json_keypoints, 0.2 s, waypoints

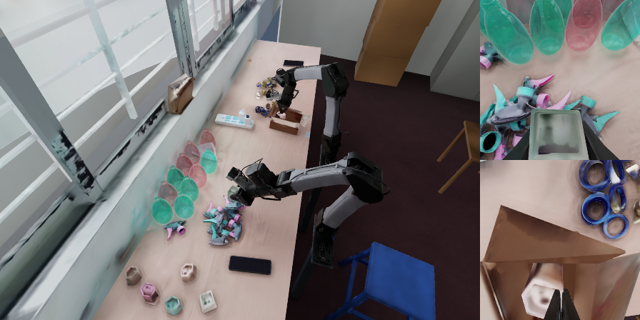R 288 -454 97, 14 -6 -99, -16 -99 4, 3. L 375 193 130, 76 -12 -64, -16 -99 0, 39. Camera 195 756 949, 19 -66 -73, -96 -27 0
{"right": {"points": [271.8, -446.2, 215.7, 290.1, -442.6, 96.6, 286.5, -465.0, 97.5]}, "left": {"points": [284.1, 207.6, 206.9, 370.5, 163.4, 130.3, 380.1, 222.1, 130.3]}}

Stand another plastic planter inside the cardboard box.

{"right": {"points": [273.2, -442.3, 188.3, 287.7, -436.2, 68.9, 284.5, -456.0, 69.2]}, "left": {"points": [261.0, 104.8, 195.9, 339.7, 50.8, 120.2, 355.6, 90.3, 120.4]}}
